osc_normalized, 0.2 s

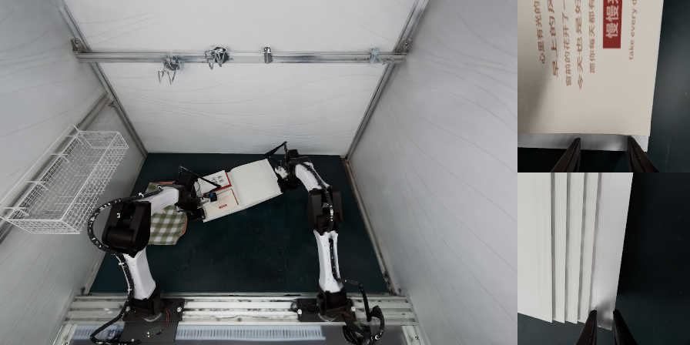R 496 -188 39, 15 21 -97, 45 -89 -12, 15. L 378 200 16, 13 -27 -95, -92 -39 -1, 43. Camera -106 -63 915, 63 0 -78, 0 -100 0

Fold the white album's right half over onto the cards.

[-0.021, -0.011, 0.032, 0.123, -0.128, 0.003, 0.68, 0.000, -0.002, 0.000, 0.000, 0.000, 0.000, 0.06]
